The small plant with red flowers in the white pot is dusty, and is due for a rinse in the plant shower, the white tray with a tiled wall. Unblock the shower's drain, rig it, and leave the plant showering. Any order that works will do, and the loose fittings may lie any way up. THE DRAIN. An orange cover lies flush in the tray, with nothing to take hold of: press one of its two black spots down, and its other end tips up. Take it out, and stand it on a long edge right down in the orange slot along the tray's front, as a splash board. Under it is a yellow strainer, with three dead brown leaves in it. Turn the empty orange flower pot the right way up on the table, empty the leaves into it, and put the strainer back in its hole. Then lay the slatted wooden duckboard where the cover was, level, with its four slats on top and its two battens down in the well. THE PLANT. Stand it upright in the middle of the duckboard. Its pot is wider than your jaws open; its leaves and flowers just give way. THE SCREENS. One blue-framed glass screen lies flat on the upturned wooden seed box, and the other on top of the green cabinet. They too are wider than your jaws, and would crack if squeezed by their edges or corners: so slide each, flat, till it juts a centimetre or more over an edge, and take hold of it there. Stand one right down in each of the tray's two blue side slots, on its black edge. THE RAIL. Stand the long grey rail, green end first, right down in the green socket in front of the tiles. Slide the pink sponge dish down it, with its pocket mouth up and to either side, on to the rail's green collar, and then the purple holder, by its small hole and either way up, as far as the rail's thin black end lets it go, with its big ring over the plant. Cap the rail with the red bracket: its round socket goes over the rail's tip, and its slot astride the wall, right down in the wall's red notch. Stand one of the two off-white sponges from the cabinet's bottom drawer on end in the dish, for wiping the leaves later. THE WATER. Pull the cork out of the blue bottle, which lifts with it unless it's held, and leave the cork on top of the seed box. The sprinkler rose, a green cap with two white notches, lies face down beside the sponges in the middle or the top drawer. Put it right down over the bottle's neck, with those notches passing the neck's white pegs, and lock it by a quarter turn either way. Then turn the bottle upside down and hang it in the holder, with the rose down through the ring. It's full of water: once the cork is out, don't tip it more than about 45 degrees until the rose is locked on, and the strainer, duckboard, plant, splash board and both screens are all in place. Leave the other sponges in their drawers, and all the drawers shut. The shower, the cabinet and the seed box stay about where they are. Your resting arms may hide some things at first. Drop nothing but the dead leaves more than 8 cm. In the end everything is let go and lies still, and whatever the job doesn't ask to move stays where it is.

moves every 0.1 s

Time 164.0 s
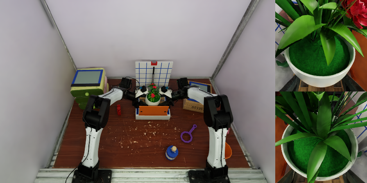C551 R532697396411546504505500600075 L520694389587549501500501400072

R489502493500496503500 L505506500502502498500
R489503492500496503500 L505507500502502499500
R489505491499496503500 L505509499
R489505491498496503500 L505508499
R490504491498496502500 L505508499
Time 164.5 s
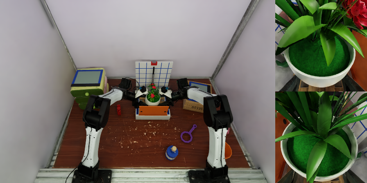C551 R532698397411545505504498600075 L519695389588548501500502400072

R490504491498496502500 L505508499
R490504491497496502500 L505508499
R490504491497496502500 L505507499
R490504491497496502500 L505507499
R490504491497496501500 L505507499
R490504490497496501500 L505507499
R495502490497496501500 L502506498
R499501489497496501500 L499505497
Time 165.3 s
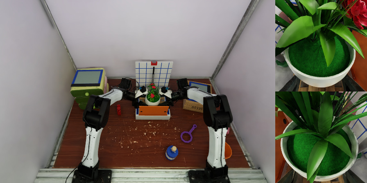C551 R532698397410544504503497600075 L519695389588548501500502400072

R502499489497497501500 L495503497
R505497490496497501500 L492502497
R516488488495498501500 L483492497499501502500
R526479486493498500500 L472483497498500502500
R536474490494500497500 L464473499498497503500
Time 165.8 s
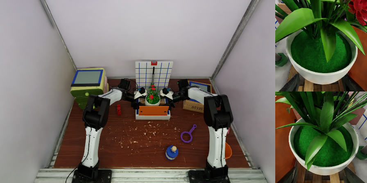C551 R533697391410543497498503600075 L517696387588548497496501400072

R543470498497503493500 L457461502500494502500
R539474502499505492500 L465459501501495501500
R540485499499506487500 L468454496501490500500
R541493495499506481500 L467457490499486500500
R541495495501506478500 L466462488496483500500
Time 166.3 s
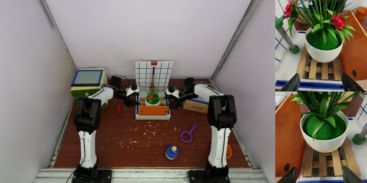C551 R543695389413548495500511599075 L505685387588547506506502400072

R543494495501506476500 L463461491497480499500
R544494494501507475500 L462462492499478499500
R547495493500508474500 L462466489498478500500
R547496491499508474495 L463465489500478499500
R547497488498507473495 L462464490501478499500
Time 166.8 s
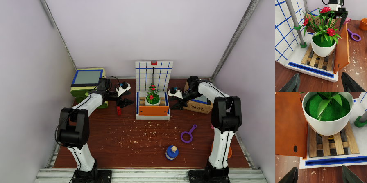C551 R552696386425566497506512599071 L493672381587543524526501404072

R548499486497507473500 L461467488500478499500
R549499484496508473500 L461467487501478498500
R550498483496508473500 L461468485501478498500
R550496483497508474500 L462470484500478497500
R551495483497508473495 L462471484501478497500
